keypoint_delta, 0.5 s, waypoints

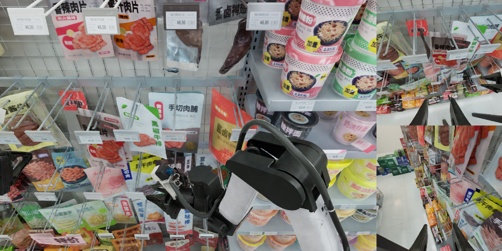R -101 621 382, -89 30 35, 37 2 93, 29. L -327 371 307, 15 54 83, 99 -1 -17, 25. Camera 1908, 0 68 73, 100 0 0

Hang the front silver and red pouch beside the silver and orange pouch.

R502492498501499505498498497 L500500500505500500496500501
